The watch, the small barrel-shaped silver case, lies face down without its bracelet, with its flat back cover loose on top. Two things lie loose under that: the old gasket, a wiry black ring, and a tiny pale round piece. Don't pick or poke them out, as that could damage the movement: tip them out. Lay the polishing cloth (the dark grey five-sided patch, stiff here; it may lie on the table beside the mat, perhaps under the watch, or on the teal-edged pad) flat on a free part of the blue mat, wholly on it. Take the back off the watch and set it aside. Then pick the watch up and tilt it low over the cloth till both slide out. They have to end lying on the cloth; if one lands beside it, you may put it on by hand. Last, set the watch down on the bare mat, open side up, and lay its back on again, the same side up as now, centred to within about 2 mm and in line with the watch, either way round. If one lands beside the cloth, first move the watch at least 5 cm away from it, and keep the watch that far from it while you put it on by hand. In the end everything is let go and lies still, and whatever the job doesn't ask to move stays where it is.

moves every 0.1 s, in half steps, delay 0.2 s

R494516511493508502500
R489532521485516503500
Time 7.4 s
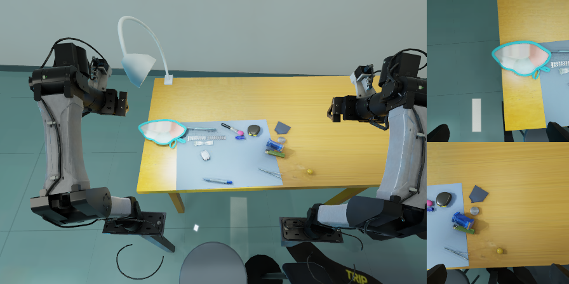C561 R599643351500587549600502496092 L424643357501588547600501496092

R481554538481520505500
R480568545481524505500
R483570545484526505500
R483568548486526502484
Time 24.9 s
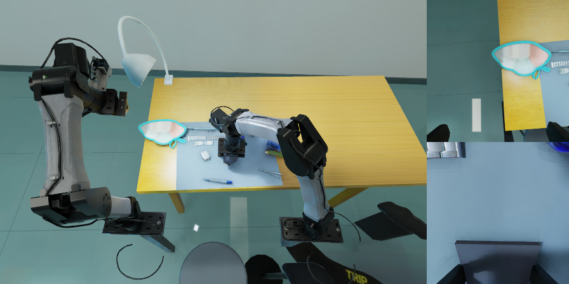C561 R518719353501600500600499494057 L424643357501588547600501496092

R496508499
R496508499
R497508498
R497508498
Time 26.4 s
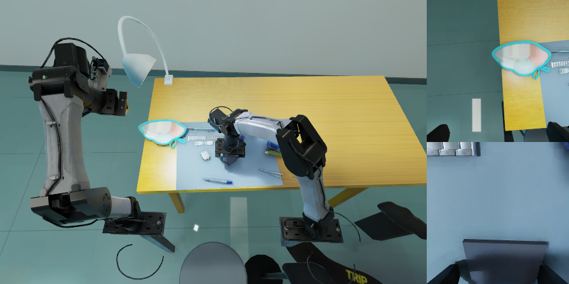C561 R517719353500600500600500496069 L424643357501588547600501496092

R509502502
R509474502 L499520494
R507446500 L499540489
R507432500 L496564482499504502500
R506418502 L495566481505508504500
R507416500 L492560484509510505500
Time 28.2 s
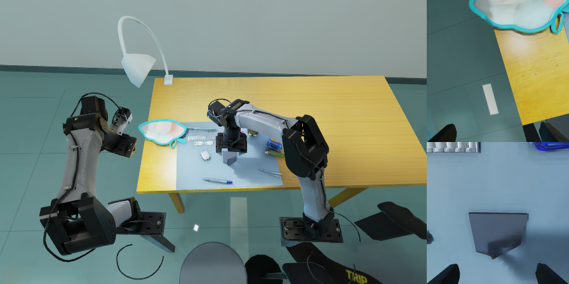C561 R518708351503600497600497497069 L423683345504595531596506471072

R571442476506502502500 L539538502503524502500
R579456470 L551538509502526504500
R595462462 L565552504498528506500
R565454484509502505500 L542540502498516506500
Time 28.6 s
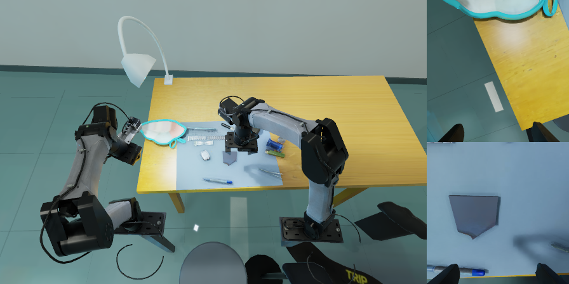C561 R528702347502600497600498497069 L428693343507596527591505459065

R560454491512502507500 L544536506495512506500
R564460486512500507500 L554532511495512506500
R584466473511500506500 L573538513491518508500
R562462485511502506500 L551530509494510505500
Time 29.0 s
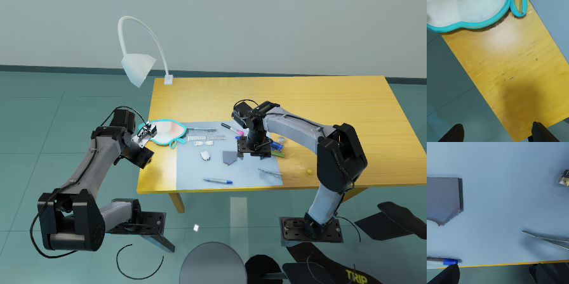C561 R538701342503600495600497496069 L437698343508597525584507446065

R560462488512500507500 L549524512494506505500
R565468482511498506500 L555518517495508506500
R584472469509500505500 L575520520492516507500
R561468479512500504500 L557508524498510506500
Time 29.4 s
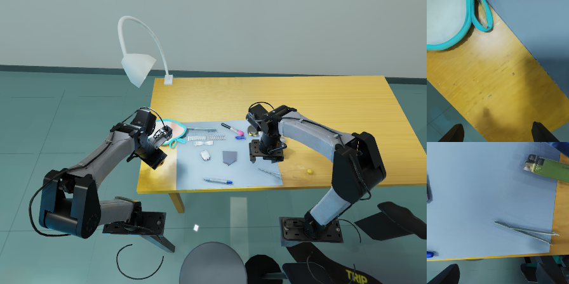C561 R548701338502600495600497496069 L447704343508598518577506437065

R560468481512498504500 L558502530499508504500
R565472477510498503500 L565504530498512506500
R584476469509500502500 L584510529495518506500
R562474475509500502500 L560508521496512505500
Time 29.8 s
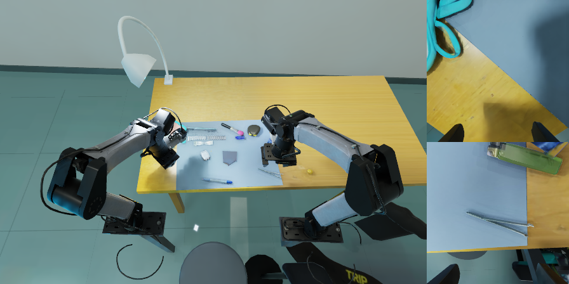C561 R558700334501600496600498496069 L458707345506599513571505429065

R552474475507496500500 L558506520496510505500
R551478473504496501500 L563506520495512506500
R560480468 L580512524491518508500
R546478470 L557510511491514508500
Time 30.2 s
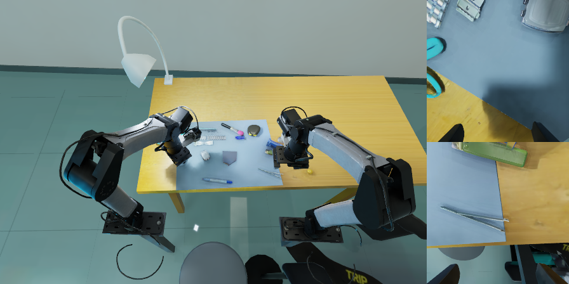C561 R567699332500600498600500495069 L469709349505599510563504423065

R527478475 L548510507491514508500
R513480480 L540508503488512509500
R511482483 L546510503487516510500
R511482483 L539514495486516512500
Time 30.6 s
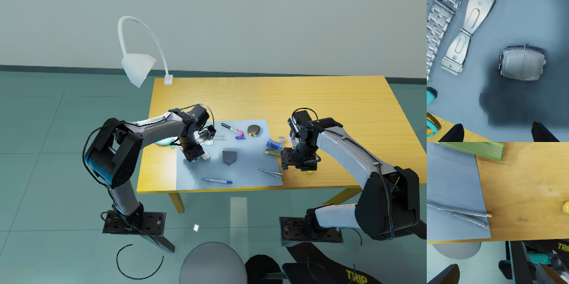C561 R573699330500600498600500496069 L482711354505600508555504417065

R511482483 L527512488486514512500
R511484486 L509508485487510510500
R507488490 L505506486487508510500
R504496495 L504506485487508510500
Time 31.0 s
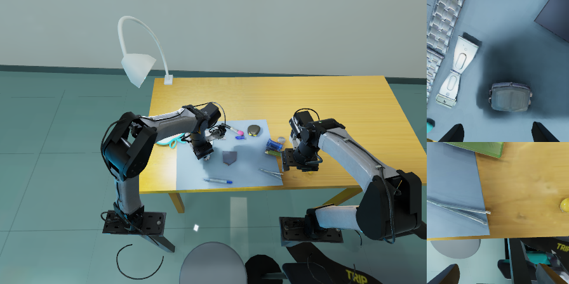C561 R573697329500600499600500496069 L489712356504600506551503414065

L508508486488508509500
L509510485488510509500
L508510483490510510500
L508508486490508510500
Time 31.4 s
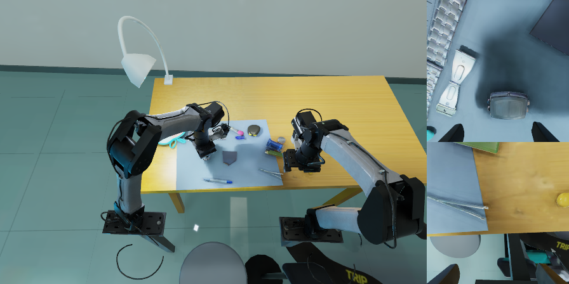C561 R574696328500600499600500496069 L491713357503600505549503413065

L505508484490508510500
L499506484488506509500
L493506482488504509500
L491506483490504510500
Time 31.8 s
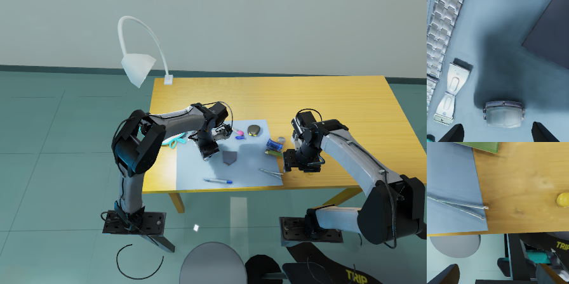C561 R574696328500600499600500496069 L494713357502600504547503412065

L491506483490504510500
L491506483491504508500
L491506485492504507500
L493504487494502505500
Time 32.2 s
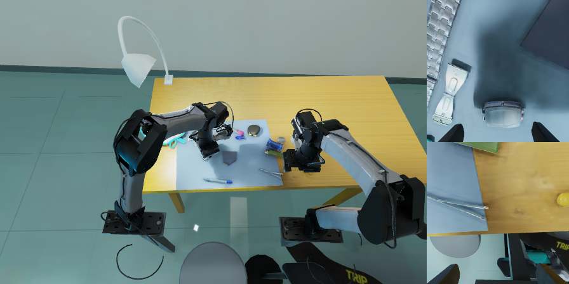C561 R574696328500600499600500496069 L494713356501600503546502411065

L495502494
hold
hold
hold
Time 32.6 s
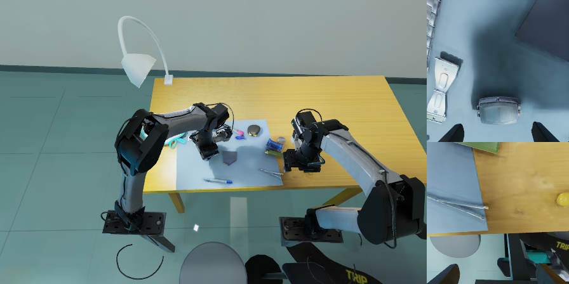C561 R574696328500600499600500496069 L492714355498600500545501411065

hold
L503512500
L503522500
L501528498
L503528500
L502530501
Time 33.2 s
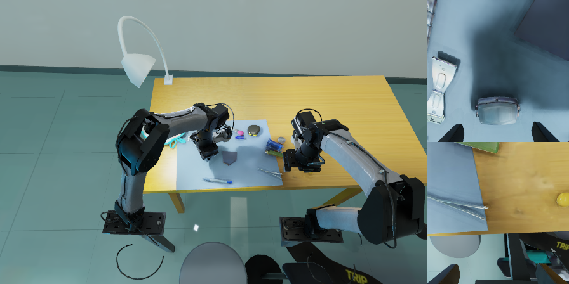C561 R574696328500600499600500496069 L492715354497600499545500411065

L500532500
L498536499
L500532500
L500530500
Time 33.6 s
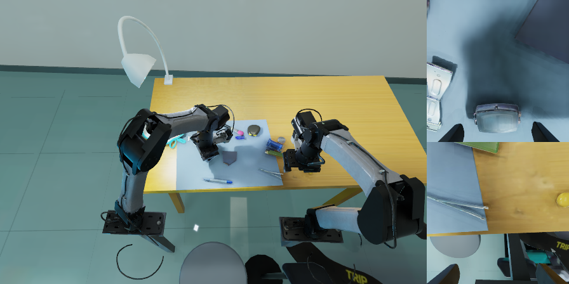C561 R574696328500600499600500496069 L493717354497600499545500411065

L502528501
L500524500
L500522500
L498518499
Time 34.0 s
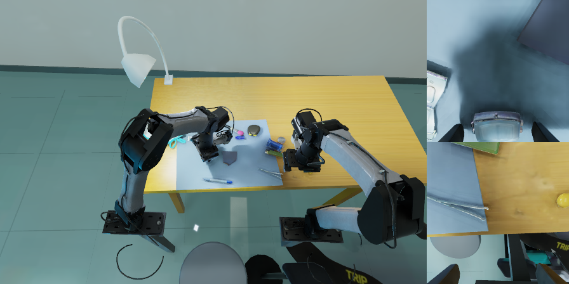C561 R574696328500600500600500496069 L493719355497600499545500411065

L498518499
L497518498
L498518496
L497514498
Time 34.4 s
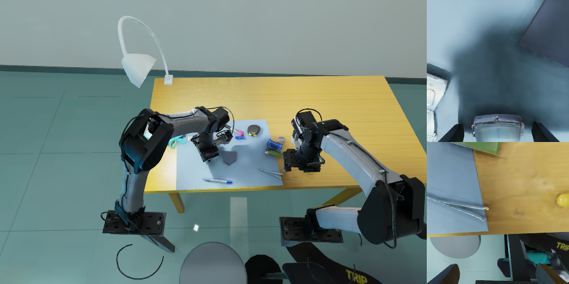C561 R574696328500600500600500496069 L493719355498600499545500411065

L496514495
L496514495
L496514495
L496514495
L496514495
L496514495
L496514495
L496514495
L496514495
L496502495
L496490495
L496486495
L497482498
L497482498
L498482496
L500482497
L500482497
L497482498
L498482499
L500482497
L498484499
L500484500
L503484502
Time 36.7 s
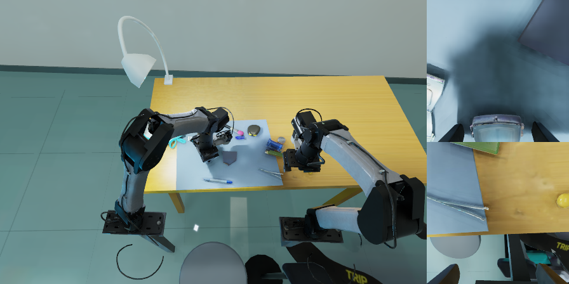C561 R574696328500600500600500496069 L492719354497600498545500411065

L504486505
L504490505
L503496502
hold
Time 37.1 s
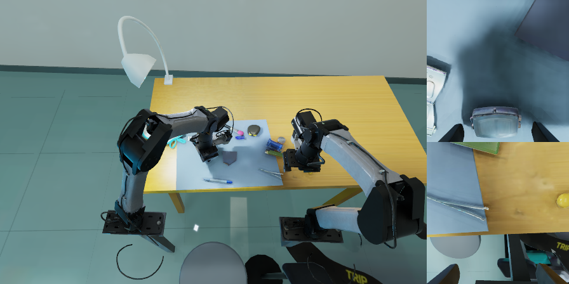C561 R574696328500600500600500496069 L492718354498600499545500411065

hold
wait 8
L503500502501498498469
L502500501501498498469
L502500501501500498484
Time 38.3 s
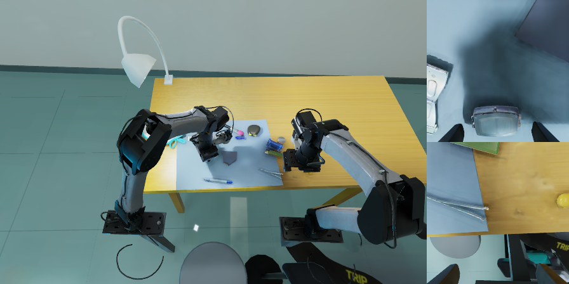C561 R574696328500600500600500496069 L492717354498600499545500411050

hold
hold
hold
hold
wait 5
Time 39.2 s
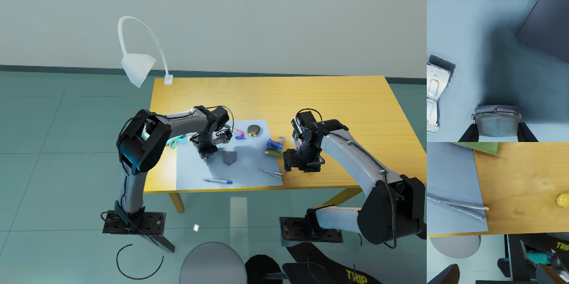C561 R574696328500600500600500496069 L493717354498600500545501411037

hold
L498504499
L497504498
L497502498
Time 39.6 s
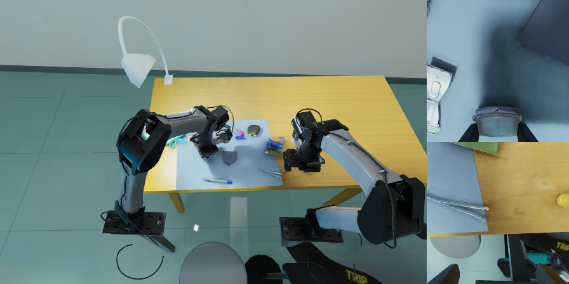C561 R574696328500600500600500496069 L493717355499600500545501411037

L497502498
L497502498
L497502498
L497496498
L497490498
L498476499
L498466499
L497468498
L498474499
L500480500
L500484500
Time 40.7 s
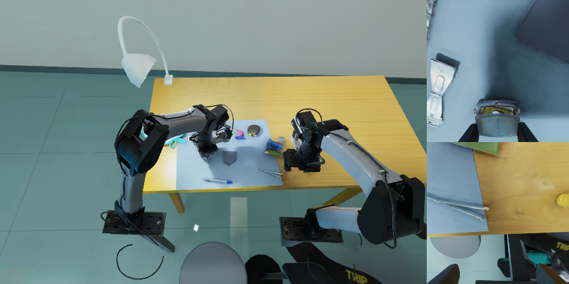C561 R574696328500600500600500496069 L493715354499600501546501411037

L502484501
L502484501
L502488501
L498494499
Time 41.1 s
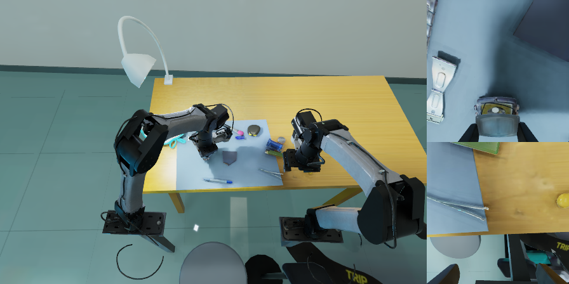C561 R574696328500600500600500496069 L493713355499600501546501411037

L497498498
hold
hold
hold
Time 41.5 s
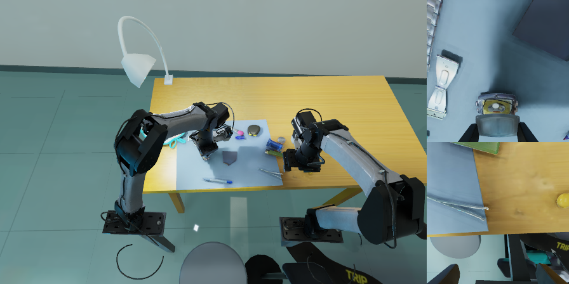C561 R574696328500600500600500496069 L493713354498600500545501411037

hold
L489500494
L477500487
L457502474
L442510463
L445514470
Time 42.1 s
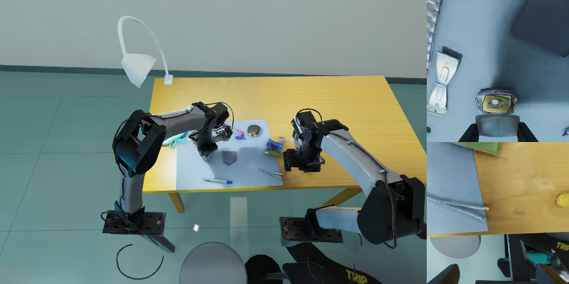C561 R574696328500600500600500496069 L491711353499600500545501411037

L459526484
L473534492
L479538494
L482536497
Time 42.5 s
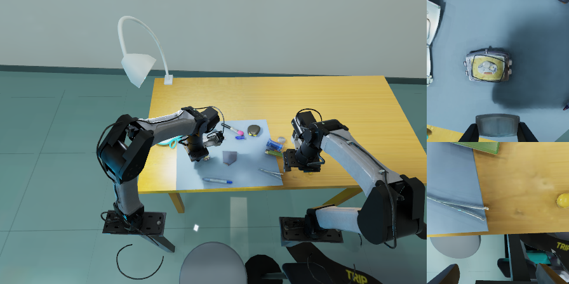C561 R574696328500600500600500496069 L483711348497600499545500410037

L490526503
L495524506
L498526506
L496532505
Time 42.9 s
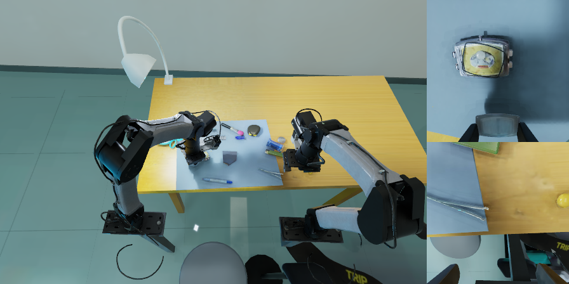C561 R574696328500600500600500496069 L481715346497600498544500410037

L496530502
L496530502
L494532501
L493530500
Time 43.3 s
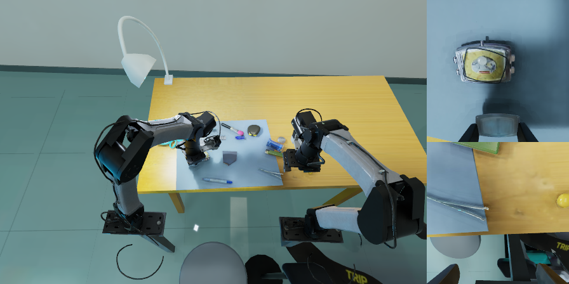C561 R574696328500600500600500496069 L481716347498600500544501410037

L493528500
L493526500
L493526500
L491526498
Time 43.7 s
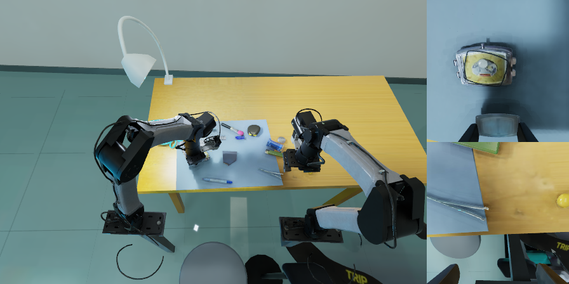C561 R574696328500600500600500496069 L482716347499600500544501410037

L491526498
L493522500
L497516500
L498514499
L498512496
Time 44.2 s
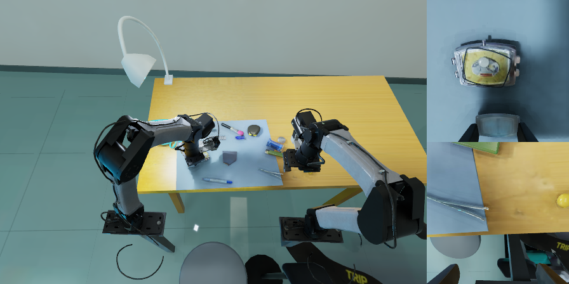C561 R574696328500600500600500496069 L481718347499600501545501411037

L496510495
L497506498
hold
hold
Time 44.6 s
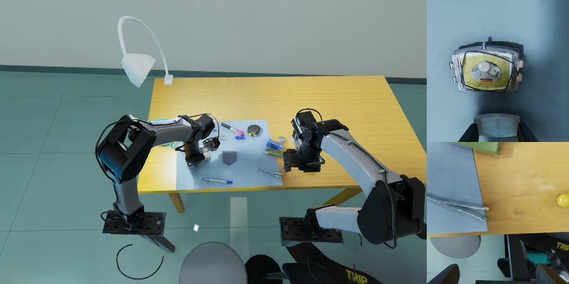C561 R574696328500600500600500496069 L481719347499600500545501411037

hold
L498500499499500502513
L498500499499500502513
L500500497499500502508
hold
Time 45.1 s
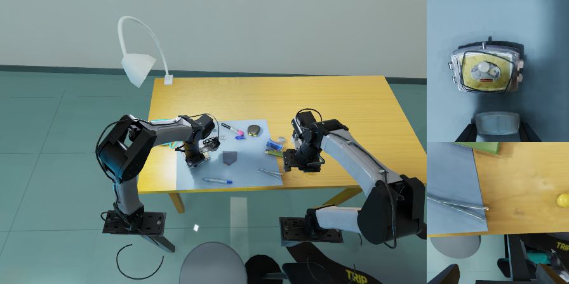C561 R574696328500600500600500496069 L481720347499600500545501411049

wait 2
L501474498
L501450498
L500432500500500500519
L503418502501500498519
L502426501502500497510
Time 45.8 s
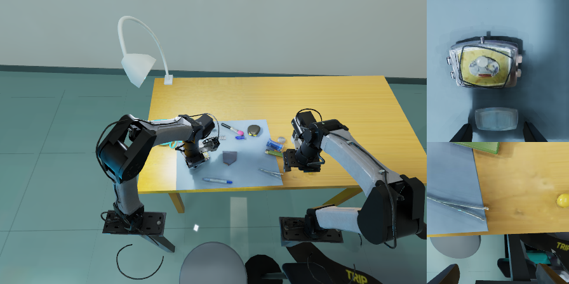C561 R574696328500600500600500496069 L480718347497600499545500411054

L500434500
L514452508
L531468519
L546478528506500495500
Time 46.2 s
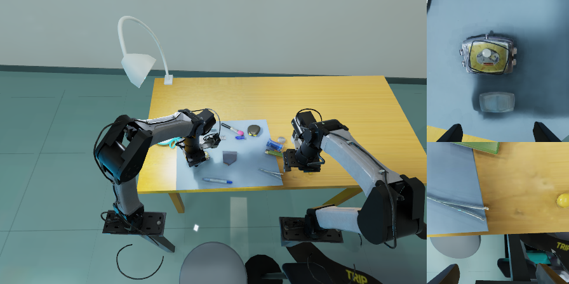C561 R574696328500600500600500496069 L480713347496600498545499411067

L548492527
L541502519
L536500515
L533494516
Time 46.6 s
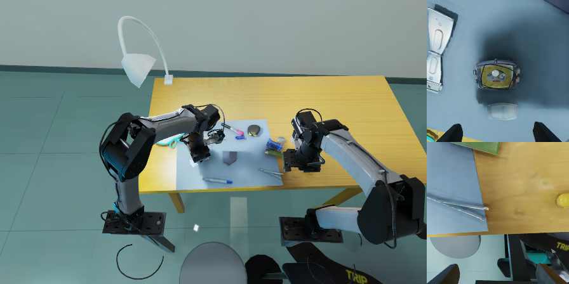C561 R574696328500600500600500496069 L485712351498600499544500410067

L526488512
L523490510
L521494509
L522498507
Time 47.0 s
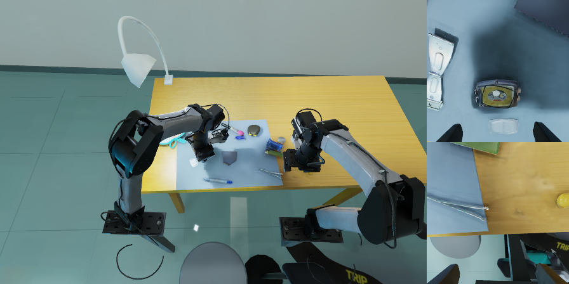C561 R574696328500600500600500496069 L489713353498600499544500410067

L525498510
L525496510
L523492510
L518488509
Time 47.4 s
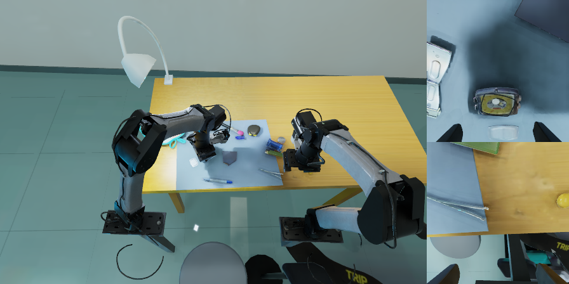C561 R574696328500600500600500496069 L490715353497600498544500410067

L518486509
L518486509
L514490505
L506496502
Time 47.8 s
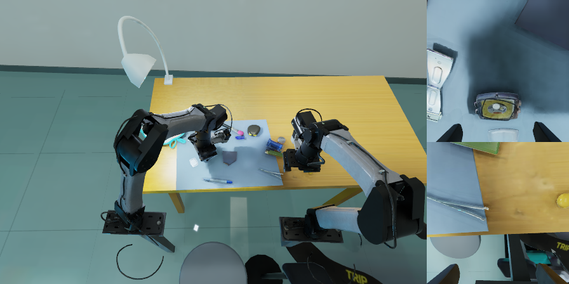C561 R574696328500600500600500496069 L491715354498600499545500411067

hold
hold
hold
L502508501
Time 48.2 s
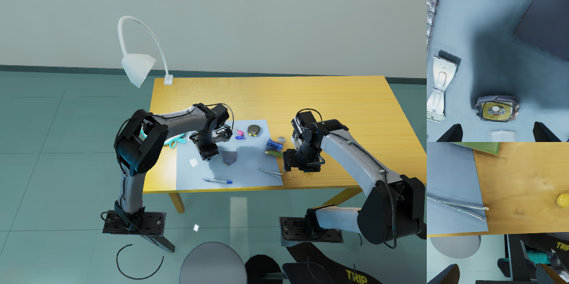C561 R574696328500600500600500496069 L493714354499600500545501411067

L502516501499504502500
L502520501
L502518501
L505516504502506497500
L504516505502508497500
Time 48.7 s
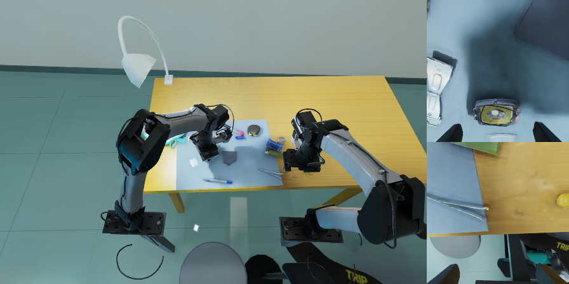C561 R574696328500600500600500496069 L492716354497600498545500411067

L503518502502508497500
L500522500501508498500
L498522499500506500500
L496522495500506500500
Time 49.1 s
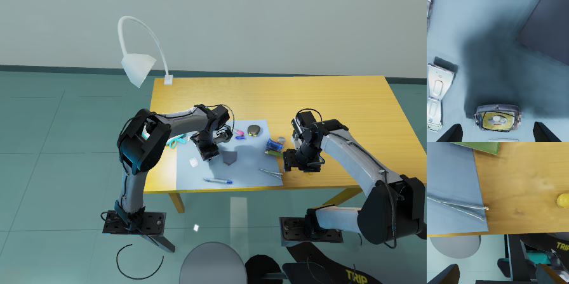C561 R574696328500600500600500496069 L493716355498600500545500411067

L495520494499506502500
L495516494499506502500
L493516492499506502500
L493516492499506502500
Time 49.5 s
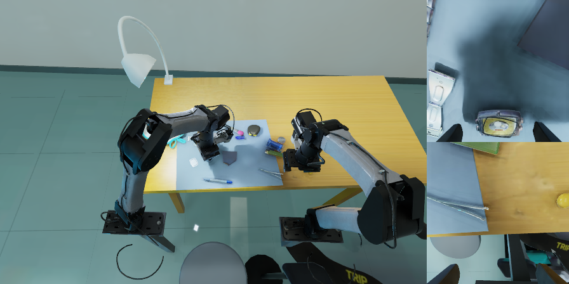C561 R574696328500600500600500496069 L494717355499600500545501411067

L492514494
L497508498
hold
hold
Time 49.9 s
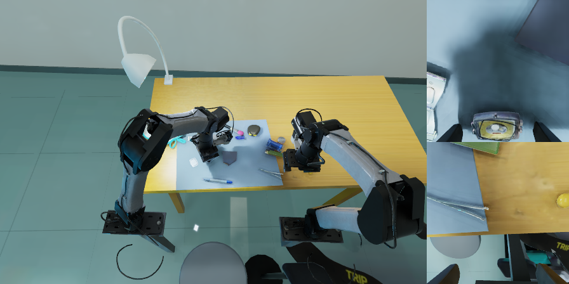C561 R574696328500600500600500496069 L493719355498600499543500410067

hold
hold
hold
L498500499500500500473
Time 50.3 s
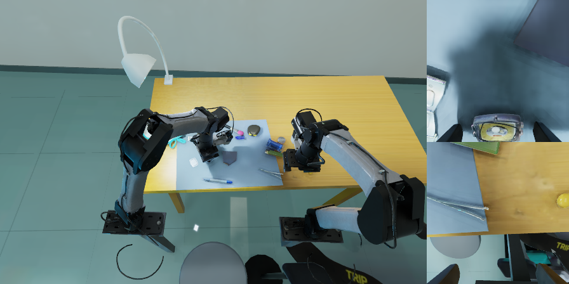C561 R574696328500600500600500496069 L493719355498600500542500409067

L498500499500500500473
L498500499500500500486
L498500499500500500495
hold
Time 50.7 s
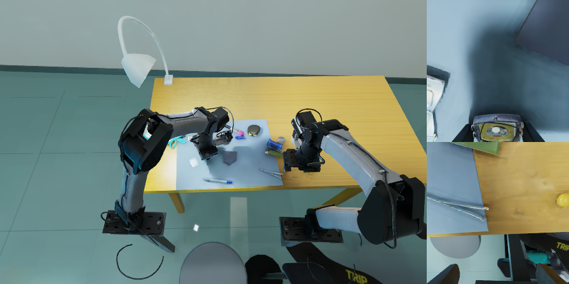C561 R574696328500600500600500496069 L493719355498600500542500409046

hold
L498490499500500500506
L498480499
L500460500
L498442499
L498444499
L502446504
L504452505
L505454506
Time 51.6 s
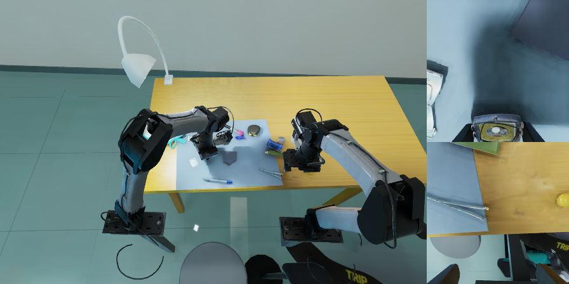C561 R574696328500600500600500496069 L492718354497600498542499409046

L507454508505500496500
L507454508506500495500
L507460508506500495500
L502470504
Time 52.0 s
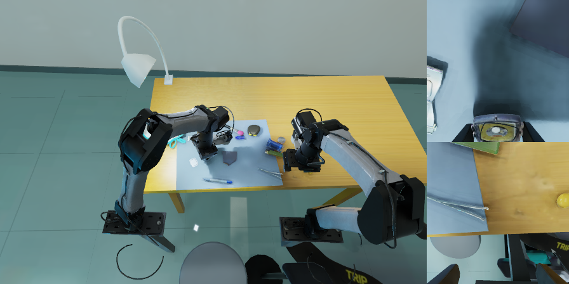C561 R574696328500600500600500496069 L492717354496600498542499409046

L500484503
hold
hold
hold
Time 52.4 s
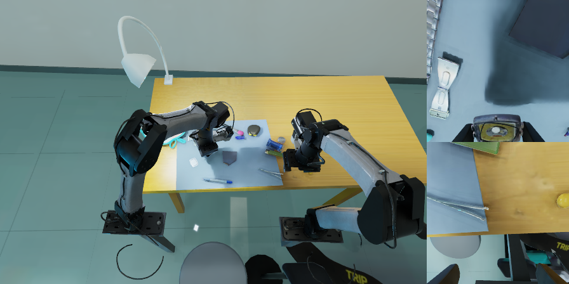C561 R574696328500600500600500496069 L493712355499600500542501409046

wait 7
L514502501
L527500501
L556500503
L574508499
L583522493494494505500
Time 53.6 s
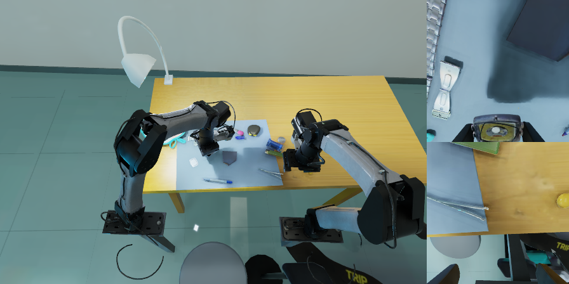C561 R574696328500600500600500496069 L497709356501600503540502408046

L575532487490492510500
L550530488490490510500
L540526488490490510500
L530526488491490511500
